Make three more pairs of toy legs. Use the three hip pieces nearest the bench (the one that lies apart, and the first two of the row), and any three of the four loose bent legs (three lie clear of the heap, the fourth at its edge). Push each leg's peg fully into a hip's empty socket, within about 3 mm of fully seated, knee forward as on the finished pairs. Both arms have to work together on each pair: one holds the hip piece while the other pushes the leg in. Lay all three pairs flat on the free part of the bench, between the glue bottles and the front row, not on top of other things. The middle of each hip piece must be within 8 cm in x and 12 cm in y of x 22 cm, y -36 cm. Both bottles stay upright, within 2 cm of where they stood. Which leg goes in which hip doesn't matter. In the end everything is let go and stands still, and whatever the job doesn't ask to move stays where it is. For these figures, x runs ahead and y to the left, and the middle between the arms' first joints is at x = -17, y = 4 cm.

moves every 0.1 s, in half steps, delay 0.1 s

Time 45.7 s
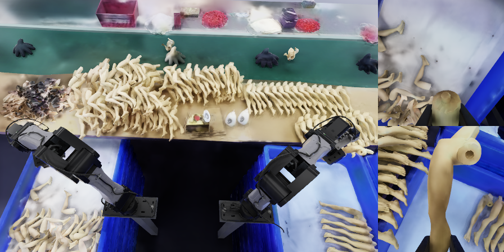C559 R647704344570571504530476408020 L372719340488599507588507548024

R466446549498470478490 L558424527519492512490
R460444549498470476490 L564428523521492512490
R458442548498470474490 L568432521523490514490
R461444543500472474490 L566438519523492512490
R459440543502472474490 L568436519527492512490
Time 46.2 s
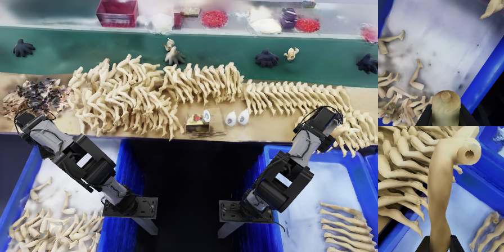C559 R638698356572567518549468419020 L382708345480597514585510551024

R457438544502472472490 L568436517529490512490
R459438541504474474490 L567444515527492512490
R453436542506472471490 L571442514531492512490
R451434540508472471490 L573444510533492509490
R455434538508474473490 L569450506533492507490
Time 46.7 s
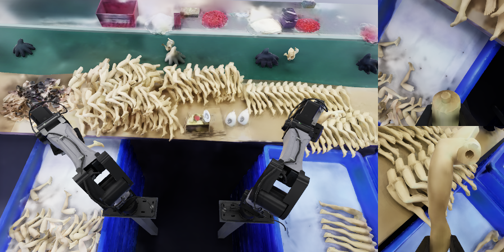C559 R627692366572562531563460433020 L394698348474593525583509555024

R453430538510474471490 L571452504535492507490
R449428538512472471490 L574456502537492505490
R451428534514474473490 L570460500535494505490
R446426532516474473490 L568460498536494503490
R444426531516474471490 L566464495538494501490
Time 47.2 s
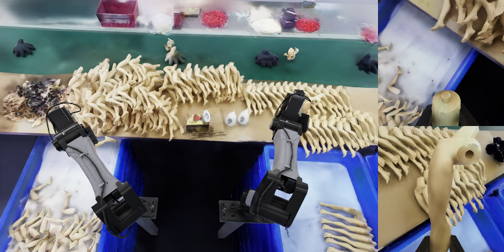C559 R615686374570556545572451451020 L407691348469587539582503558024

R446428528516474473490 L562472493536494501490
R442426525518474472490 L561472491538494499490
R440424523520474474490 L559474491538496497490
R443426521522476476490 L552476492536496497490
R439424517522474476490 L549480490538496495490
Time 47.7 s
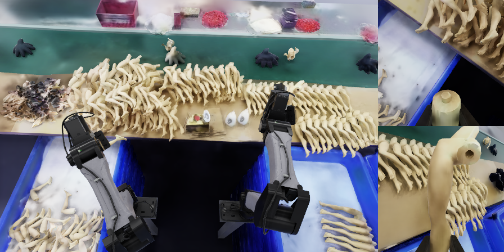C559 R600679380564549559575441468020 L419687346469579553581492559024

R437424511522474476490 L549484490538498495490
R439426509522474476490 L545486488538498495490
R436430507522474476490 L545482490538498493490
R432434506522472476490 L543480488539498491490
R438438503522476480490 L535486491535498491490
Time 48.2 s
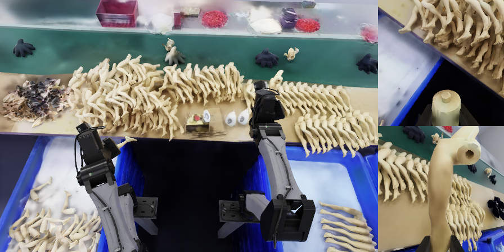C559 R585673382555542572572432485020 L430686343474569568581478554024

R436446499520474480490 L533484491535496487490
R434454497518474480490 L534480493535498483490
R444462497517478483490 L526480496531496485490
R439468495515476483490 L526474500529498482490
R437472493514474481490 L533470507524502478490
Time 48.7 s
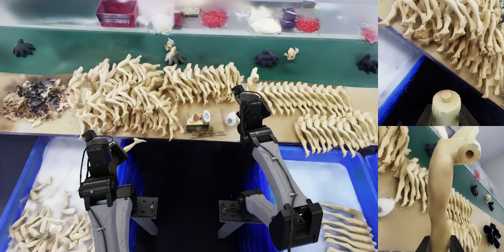C559 R570671383542538582564424503020 L439685341484562577581463546024

R447470494517478485490 L525468508522498480490
R443472491517478485490 L529458510522502476490
R439472487519476484490 L531448512520502472490
R447470488519478488490 L523446512520500476490
R447472484519478486490 L541442515518508472490
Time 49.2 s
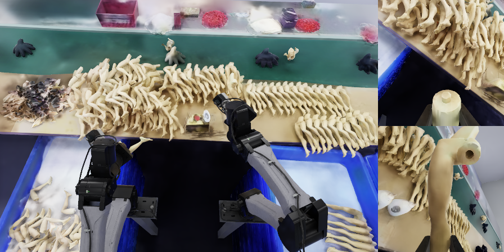C559 R555674381529538588551416519020 L445684341495562578577452543024

R444472482519476484490 L553440514516514471490
R451472484519480490490 L545442512516512473490
R448474480519476488490 L545442510514508471490
R444472476519474488490 L549442508513510467490
R452470478519478492490 L545444506514510471490
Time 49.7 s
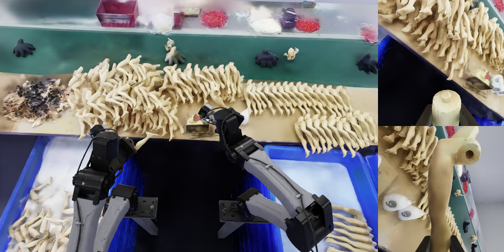C559 R543677377517537591533411530020 L453679343510564577573443538024

R450474474519476490490 L547442506512510469490
R450478472519476488490 L556440503509512465490
R458476475520480494490 L550444502510512471490
R456476472519478492490 L554444500508512469490
R451476466519476492490 L558442497503512466490
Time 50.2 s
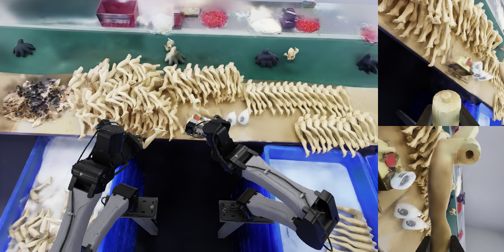C559 R530680371502536593513407536020 L462675344524565572567435536024

R460474471520480496490 L550444496506510469490
R457478467520478494490 L554442494503510468490
R457480463519476492490 L561442489499512466490
R465476469520480498490 L549444490504512470490
R463478463520476498490 L555444487499510468490
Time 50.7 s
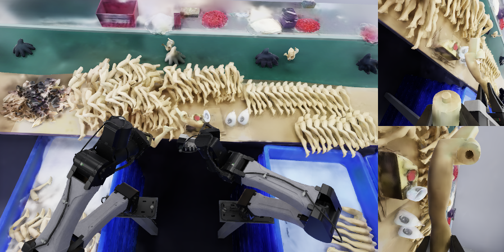C559 R519682362488535593491406534020 L472670343538566564561429536024

R463480459520474496490 L561444481495512466490
R469478466518480501490 L553444482500512470490
R469478466518480501490 L549446482498508470490
R475478470518484503490 L547450480498508472490
R473480466518482503490 L550446476498510472490
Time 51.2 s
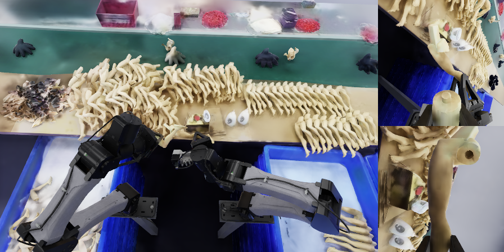C559 R512684354475534591474408527020 L482667340549568555556427540024

R482476477515488507490 L535450485500506476490
R489474483515492509490 L527454486500504476490
R493474485515492511490 L525454484502504478490
R491476483513492511490 L526454480502506478490
R493476487513494513490 L525454482502506480490
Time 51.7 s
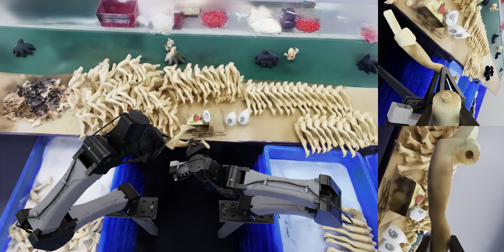C559 R507686348467533588462409520020 L488665337556568547553427543024

R493476489511496513490 L519456486502504480490
R493476491511496515490 L519458486504504480490
R493476491509496515490 L519458486504504480490
R493476491509496515490 L519456484504506480490
R498474494509498517490 L513456491507504481490
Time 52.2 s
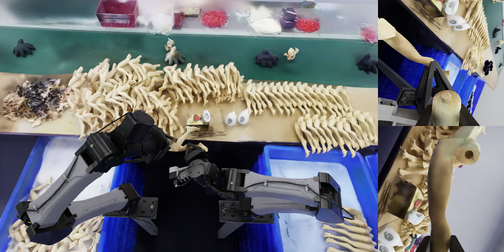C559 R505687345463533587457411515020 L492664335558569543552428545024

R500474498508500519490 L509458491509504481490
R502474502508502519490 L505460492509502483490
R502472502508504521490 L505462492511504483490
R502472504506504522490 L505462494511504483490
R502472504506504522490 L504462496511502483490
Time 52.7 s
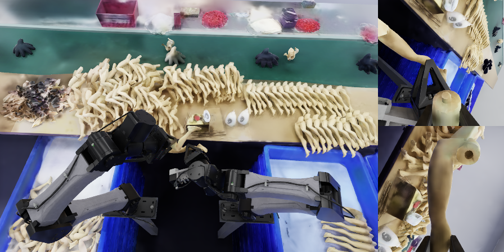C559 R505687344462532587456411513020 L493663335559569542552428546024

R500474504506504520490 L504464496511502485490
R496478504505502516490 L506468500509502487490
R496486502503502512490 L504472500509502489490
R496490502501500508490 L504484504505500494490
R498492500 L504494504
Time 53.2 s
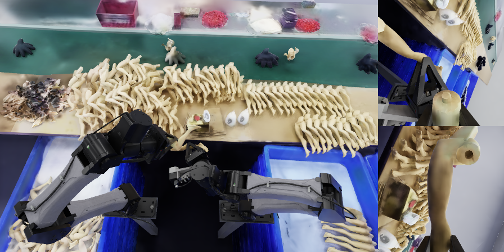C559 R505684344461527588463408512020 L493659334563564543548424543024

hold
hold
hold
hold
R513502507492498501490 L505526510493498509490
R525504514482498503490 L512552519485498517490
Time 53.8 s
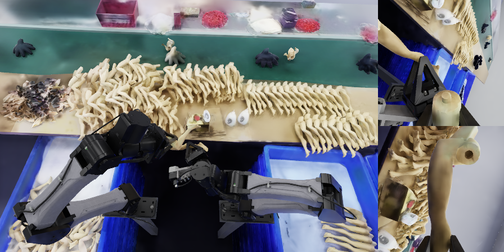C559 R505683344460526588464407511020 L493658334565562544547422542024

R534508519476496502490 L516576527478496524490
R533514515470492500490 L519596533474496528490
R512512503474488498490 L512602527472494530490
R497508490480486498490 L506596520474496528490
R487506485486486499490 L501580514478496522490
